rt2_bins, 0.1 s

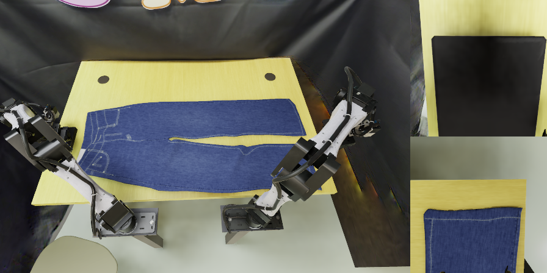R 201 -499 212, -1 -33 -94, -100 -1 1, 39. L 352 565 45, 21 1 -98, 1 -100 0, 91. Camera -156 -31 877, 51 -3 -86, -4 -100 2

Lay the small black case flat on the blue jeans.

0 128 128 128 128 128 128 144 128 128 126 129 128 128 0
